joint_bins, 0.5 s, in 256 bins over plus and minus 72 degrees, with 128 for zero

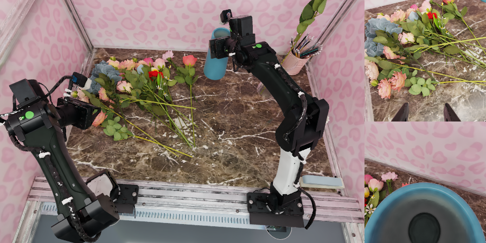R joints 24 115 111 -31 5 1, 528 -77 265, 77 28 -57, 34 -94 1, 79. L joints 36 55 71 -78 36 47, 210 333 278, 65 -25 -72, -34 -94 1, 41. Camera -122 28 871, 46 3 -89, 6 -100 0

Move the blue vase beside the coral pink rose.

127 132 114 147 127 127 103 128 128 128 128 128 128 113
